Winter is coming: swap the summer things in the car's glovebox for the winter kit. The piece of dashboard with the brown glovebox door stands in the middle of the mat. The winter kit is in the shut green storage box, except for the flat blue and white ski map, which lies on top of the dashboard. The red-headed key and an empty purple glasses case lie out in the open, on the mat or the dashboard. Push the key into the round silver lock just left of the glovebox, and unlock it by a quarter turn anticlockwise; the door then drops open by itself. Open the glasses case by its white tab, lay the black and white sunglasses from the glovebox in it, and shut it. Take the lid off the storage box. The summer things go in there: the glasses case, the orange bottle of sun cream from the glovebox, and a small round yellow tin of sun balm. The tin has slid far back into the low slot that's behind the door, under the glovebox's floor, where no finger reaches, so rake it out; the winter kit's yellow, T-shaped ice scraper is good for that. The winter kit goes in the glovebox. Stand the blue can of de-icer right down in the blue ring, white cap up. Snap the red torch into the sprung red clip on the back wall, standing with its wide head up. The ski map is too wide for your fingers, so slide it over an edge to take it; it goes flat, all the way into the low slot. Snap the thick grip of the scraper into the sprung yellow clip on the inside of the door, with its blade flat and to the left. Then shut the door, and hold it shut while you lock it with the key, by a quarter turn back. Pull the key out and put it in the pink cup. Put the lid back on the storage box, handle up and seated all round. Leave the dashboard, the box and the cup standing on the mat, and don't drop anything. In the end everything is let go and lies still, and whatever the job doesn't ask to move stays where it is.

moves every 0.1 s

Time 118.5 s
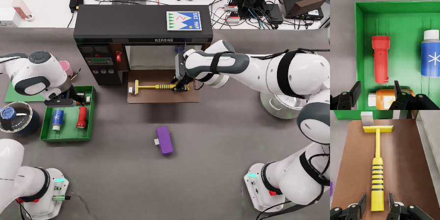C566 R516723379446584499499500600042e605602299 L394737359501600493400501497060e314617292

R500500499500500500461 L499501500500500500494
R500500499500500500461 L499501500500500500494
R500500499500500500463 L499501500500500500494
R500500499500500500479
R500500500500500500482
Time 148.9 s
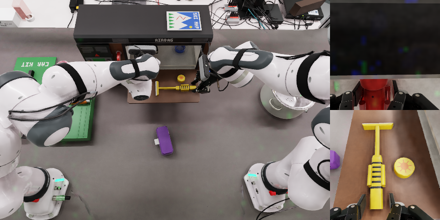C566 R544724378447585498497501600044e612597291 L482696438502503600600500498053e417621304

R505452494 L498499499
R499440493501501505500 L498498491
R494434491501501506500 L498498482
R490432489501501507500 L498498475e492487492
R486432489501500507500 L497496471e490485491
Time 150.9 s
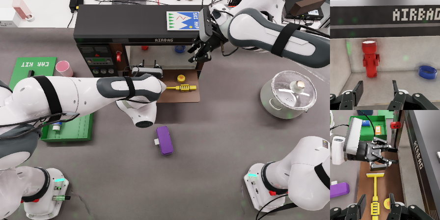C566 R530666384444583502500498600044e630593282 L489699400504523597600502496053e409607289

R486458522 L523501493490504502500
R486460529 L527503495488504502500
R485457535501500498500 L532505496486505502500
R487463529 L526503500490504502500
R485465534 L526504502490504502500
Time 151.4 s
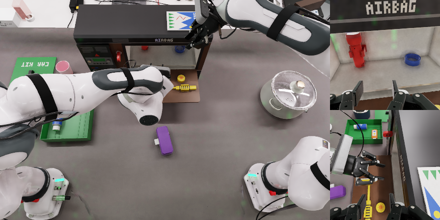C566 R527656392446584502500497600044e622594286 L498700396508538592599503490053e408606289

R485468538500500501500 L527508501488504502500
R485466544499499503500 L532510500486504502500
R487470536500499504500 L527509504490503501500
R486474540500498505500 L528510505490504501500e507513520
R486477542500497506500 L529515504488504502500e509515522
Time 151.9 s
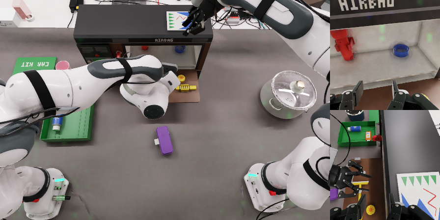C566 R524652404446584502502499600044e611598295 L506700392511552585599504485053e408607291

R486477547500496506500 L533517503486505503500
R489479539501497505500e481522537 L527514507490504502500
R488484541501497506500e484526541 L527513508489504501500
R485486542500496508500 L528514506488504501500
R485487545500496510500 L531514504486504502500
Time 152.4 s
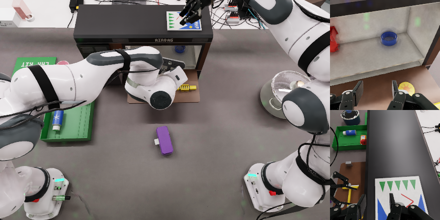C566 R522652419443582500502501600044e604607307 L514703389514566574598504479053e409609295

R489485536501496508500 L525512507490503501500
R478491529501496507500 L527513506488504502500
R468493519501496506500 L527514505486504502500
R462493514502496507500 L527514505486505502500
R470489510501497506500 L520512509490503501500
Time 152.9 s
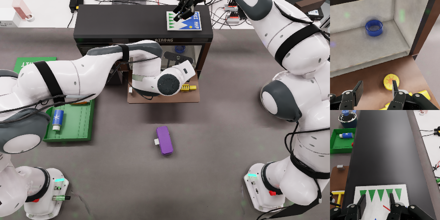C566 R516657428441581499500501600044e599616317 L521704387516577562596502472053e411613299

R475487507501498506500 L516512510492502501500
R478484505501499506500 L513512508492501502500
R480482503501499506500 L513510506492501502500
R481481502501500506500 L512509507493500502500
R482481503501500506500 L510509508494500502500
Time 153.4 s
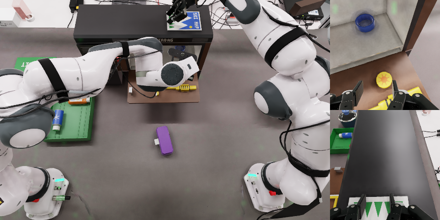C566 R509661429442581498498501600044e595621321 L526706387517583554595501468053e412616303

R483481503501500506500 L509509508494500502500
R483481503501500506500 L508510508494500501500
R483481504501501506500 L507510508494500501500
R484481504501501506500 L507509508495500501500
R486481503501501506500 L505509508496499501500
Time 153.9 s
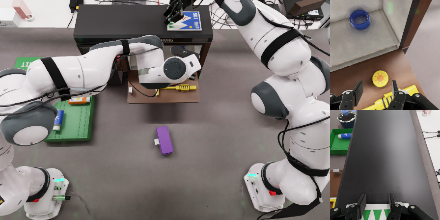C566 R506662429442581498498501600044e594623322 L528706386518585549594500467053e413618305

R488481503501500506500 L504508508497499501500
R490480502500500506500 L503508508497499501500
R491479502500500506500 L503508508
R492478502501501506500 L502508509
R493477502501501506500 L502508509
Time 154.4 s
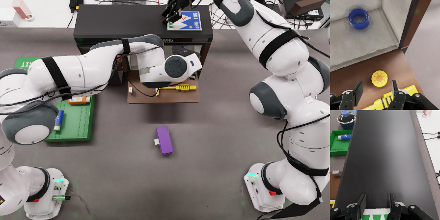C566 R504662429440580498498501600044e594624322 L528706387517586548594500467053e413619305

R495480502501500505500 L502508508
R498485501500500503500 L503506505
R500492500 L502503502
R501497499
R501501497 L500498498
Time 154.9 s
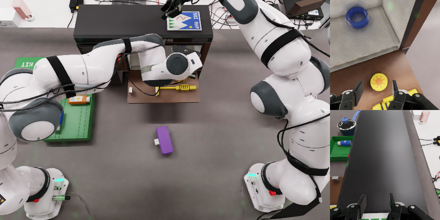C566 R503657430437578499498500600044e594624323 L529709389517587546595499468053e414621308

R501502497 L499497498
R500502498 L498498499
R500502499 L498498499
L497498499
L497498499
L497498499
L497498499
L497498499
L497498499
L497499499
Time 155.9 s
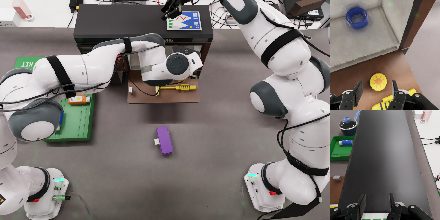C566 R503658429438578498498501600044e594624323 L529708388517587546595499467053e414621308

L498499499
L498500499
L498501499
L498501499
hold
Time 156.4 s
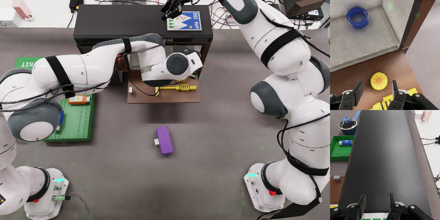C566 R503658429438578498498501600044e594624323 L529708388516587546595500467053e414621308

hold
hold
hold
hold
hold
R501504500500500500488
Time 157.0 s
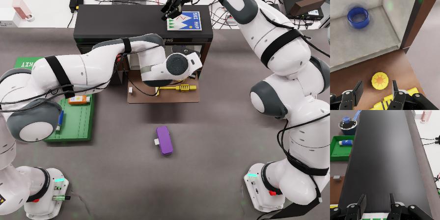C566 R503658429438578498498501600044e594624323 L528708388516587547595500467053e414621307

R501508500500500500488
R501512500500500500489
R501514500
R501514500
R500513499
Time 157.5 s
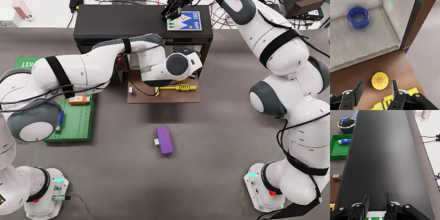C566 R503661430438579498499502600032e594624323 L528708388516587547595500467053e414621307

R500511498
R499510498
R501508497
R502507497
R505505496
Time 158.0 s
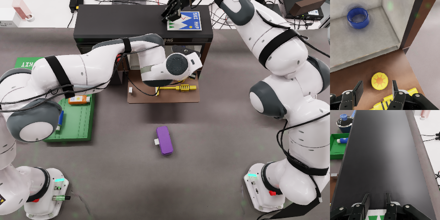C566 R504663431438579498499502600032e594624323 L529708388516587547594500467053e414621307

R508506496
R513506495
R517506495
R521506495
R524506494
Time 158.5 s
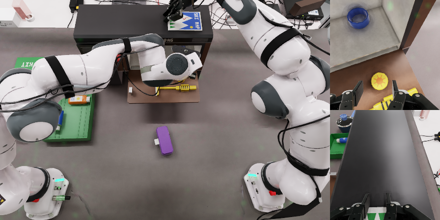C566 R506663431438578499499501600032e595623322 L529708388516587547595500467053e414621307

R525506494
R525506493
R525506492
R524506492
R524506492
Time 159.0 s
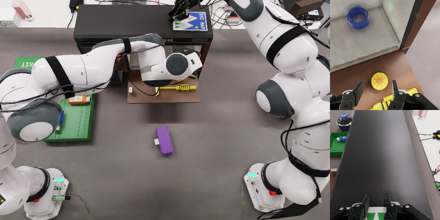C566 R512663432437578499500501600032e597620321 L529708388516587547595500467053e414621307

R524506491
R525506491 L504506506
R525506491 L507512511
R525506490 L508518514
R525506490 L511523515
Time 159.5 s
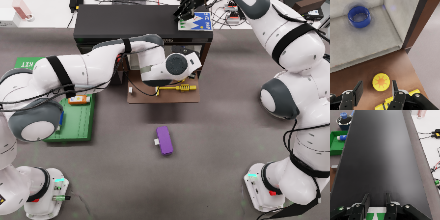C566 R518663433437578499500501600032e599617320 L528710389516587547595500468053e414622308

R525506490 L513524515
R525506489 L514523514
R521506489 L513516512
R521506488 L512513511
R520506488 L510511510
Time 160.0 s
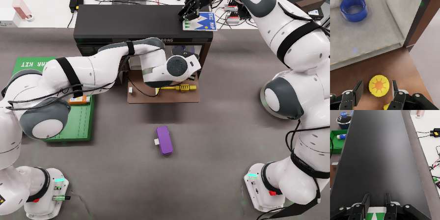C566 R522663433437577500500501600032e601616319 L529718391516588545595499468053e417626310

R519506488 L509509510
R518506488500497499500 L507509508
R518506488500497499500 L506509507
R518506487500497499500 L504510505
R518506487500497499500 L503511504
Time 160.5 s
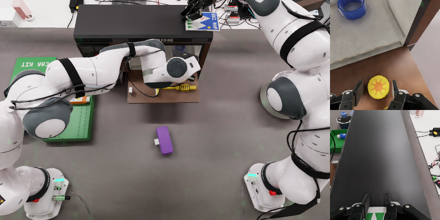C566 R526663433436577500501501600032e602615318 L529720392516588546595499468053e417627311

R516506487500497499500 L503510503
R514506487500497499500 L503507503
R512506487500497498500 L503505503
R510506487500497498500 L503503504
R510506487500497498500 L503503504
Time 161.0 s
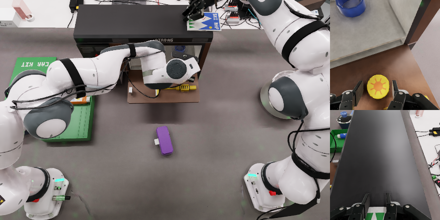C566 R527663433436577500500501600032e603614317 L529721392516587546595499468053e417628311

R510506487500497498500 L503503504
R509506488500497498500 L503503503
R507506490 L503503503
R503506492 L503501502
R500506496 L503500502
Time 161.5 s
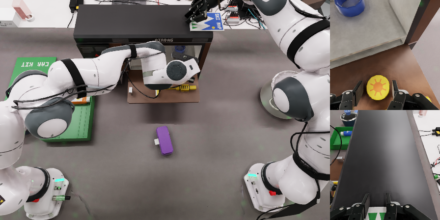C566 R530663430437578498498500600032e604612316 L529723392516587547595500467053e418628311

R499506498 L502498502
R498505501 L502498502
R498505501
R498505502
R498505502
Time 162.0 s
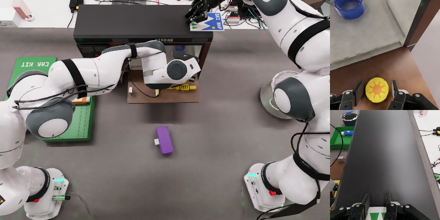C566 R530663430437578498498500600032e605611315 L530722393517587547595499467053e418629311

R498505502
R498505502
R498505502
R498505502
R498505502 L499500500500500501468
R498505502 L499500500500500501468
R498505502 L499500500500500501470
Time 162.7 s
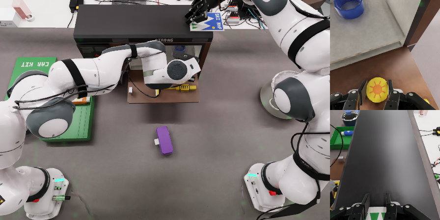C566 R530663430437578498498500600032e605611315 L530722393516587547595500468039e418629311

R498505502 L499500499500500501482
R498505502 L500500499500500500482
R498505502 L500500500500500500482
R498505502
R498505502
R498505502
R498505502
R498505502
R498505502
R495495502 L498484498
R491485501 L496467496
R492472501498501500500 L488452487503501500490
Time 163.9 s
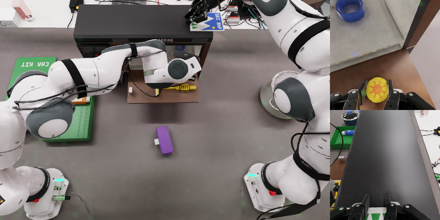C566 R529663429437578497496501600032e605611315 L531719393517586548595500468039e417627310

R494460503497503502500 L479442478506503500490
R507458505493506503500 L467448469508505501490
R520462507489508505500 L456459461510506502490
R530468507487509507500 L451469457511507501490
R524475509489508507500 L455481463508505501490
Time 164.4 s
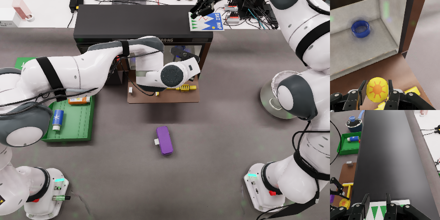C566 R535653427436576493501510599032e608611316 L526702385520580557592505461039e410614302

R522476508489509508500 L452484465507505501490
R520476506487509509500 L451484466507506501490
R522475505486510509500 L450481464507507501490
R518477506489508508500 L455484468505506501490
R520478506489508509500 L453482468505506501490
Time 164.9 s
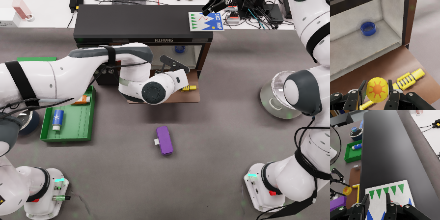C566 R547650427431571488508524597032e613610317 L515697376523575562588511454039e400603293

R520479506488509509500 L451482468505507502490
R524479505486510510500 L448481466505509502490
R519482506488508509500 L453485470504507502490
R520484506488508509500 L450485470503508503490
R521486506487509509500 L447485470502509504490
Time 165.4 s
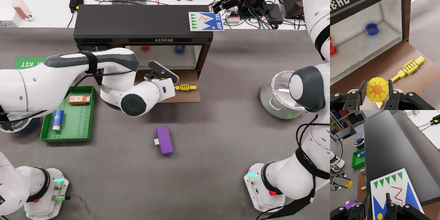C566 R557647426425565484514538591032e617610319 L504691367527571565583518447039e390596282

R523487506486510510500 L444484469502511505490
R518488506489508509500 L450487474502509504490
R518489507488508509500 L447487473500510504490
R518490507487509509500 L446488471499511505490
R520491507486510510500 L442488470498513507490
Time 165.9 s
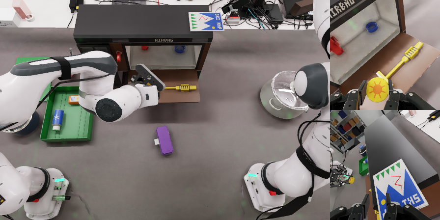C566 R566647426420557482518552583032e621610320 L492687360530572563572526436039e379592272

R516491508489508509500 L450490474499510505490
R517493509488509509500 L449490472498511505490
R517494509486509510500 L448491470497512506490
R518496510485510510500 L448492469496513506490
R519499511483510511500 L445491469495515507490
